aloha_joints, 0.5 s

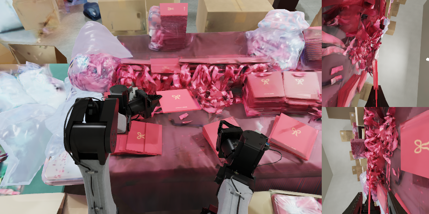R joints -31 51 14 16 -29 78, 292 -224 160, 95 -1 -30, -30 -3 -95, 38. L joints -4 116 54 48 51 -89, 468 -21 132, 56 -81 -16, 24 -3 97, 4. Camera -114 1 749, 65 -3 -76, -5 -100 0
[-0.065, 2.031, 0.940, 0.831, 0.888, -1.555, 0.04, -0.549, 0.885, 0.242, 0.288, -0.510, 1.355, 0.41]

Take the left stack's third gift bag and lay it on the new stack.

[-0.060, 2.000, 0.905, 0.843, 0.837, -1.568, 0.00, -0.150, 0.839, 0.207, 0.340, -0.227, 1.404, 0.42]
